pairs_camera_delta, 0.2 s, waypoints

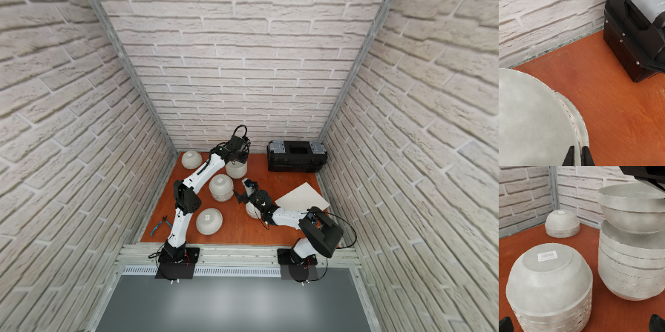R -46 119 807, -66 -48 58, 75 -51 43, 93. L -36 -63 885, 31 -4 95, 89 36 -28, 5. Camera 877, 1 -64 -77

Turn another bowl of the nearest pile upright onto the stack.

R: position x=-48 y=+72 z=-1 rotation rx=-14.9 ry=+7.3 rz=-16.7 | L: position x=+9 y=+11 z=+25 rotation rx=+0.2 ry=+0.5 rz=+1.6 grip=-5
